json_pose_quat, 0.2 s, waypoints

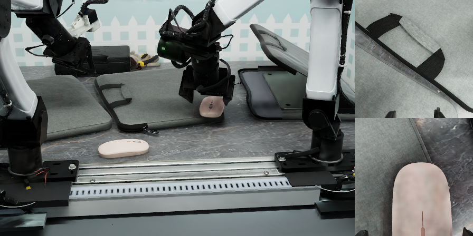R 229 -91 67, 56 -16 -81, -29 -96 -1, 78. L 266 207 142, 50 -41 -76, -64 -77 0, 33. Camera -865 74 502, 91 -7 -40, -8 -100 0
{"right": {"position": [0.229, -0.091, 0.067], "rotation": [0.039, 0.942, -0.142, 0.302], "gripper": 0.078}, "left": {"position": [0.266, 0.207, 0.142], "rotation": [0.117, 0.882, -0.319, 0.326], "gripper": 0.033}}

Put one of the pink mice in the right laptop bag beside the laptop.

{"right": {"position": [0.242, -0.088, 0.048], "rotation": [0.031, 0.943, -0.136, 0.303], "gripper": 0.038}, "left": {"rotation": [0.116, 0.882, -0.319, 0.326], "gripper": 0.034}}
